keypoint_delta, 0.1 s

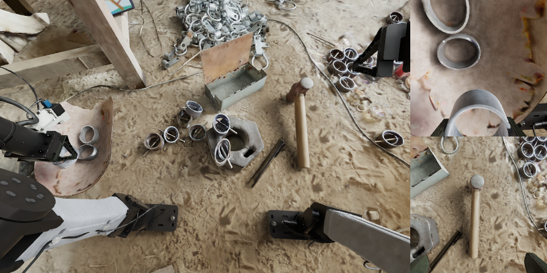R 309 235 228, 2 87 49, 100 -1 -2, 92. L -404 422 128, 4 100 -2, 100 -4 -4, 53. Camera 542, -4 92 39, 100 4 0

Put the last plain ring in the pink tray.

R500500500495500500504499500 L492521488452503503534498499
